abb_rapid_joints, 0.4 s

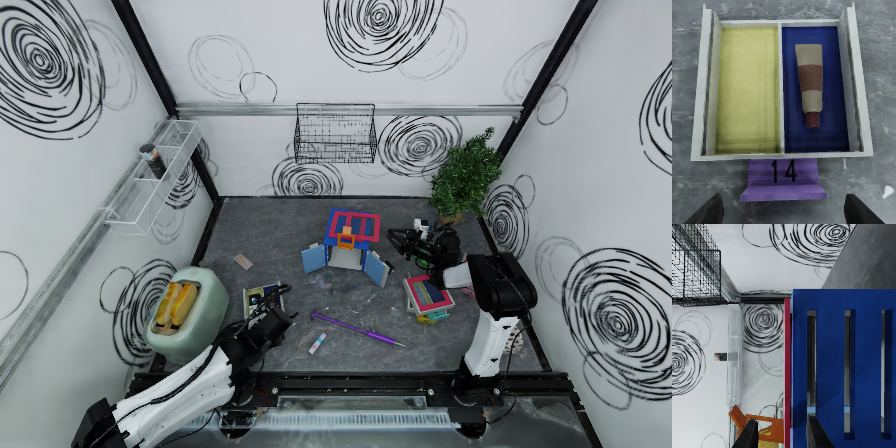R joints 4 113 44 69 -53 90, 435 -137 155, 54 84 -1, -1 0 -100, 30. L joints -45 39 19 -49 -28 -53, 165 265 51, 55 14 -82, 26 -97 0, 69. Camera -126 52 888, 64 0 -77, 0 -100 1
T_ROB_R: MoveAbsJ [3.7,112.6,43.7,68.5,-52.6,89.8], vmax, fine, tool0;
T_ROB_R: g_MoveTo 29.6;
T_ROB_L: MoveAbsJ [-45.2,38.8,18.5,-48.9,-28.4,-53.0], vmax, fine, tool0;
T_ROB_L: g_MoveTo 69.3;

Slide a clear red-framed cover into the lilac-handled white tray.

T_ROB_R: MoveAbsJ [7.4,117.2,48.2,69.6,-48.4,90.2], vmax, fine, tool0;
T_ROB_R: g_MoveTo 30.1;
T_ROB_L: MoveAbsJ [-36.3,43.7,12.0,-33.8,-24.8,-43.9], vmax, fine, tool0;
T_ROB_L: g_MoveTo 69.8;
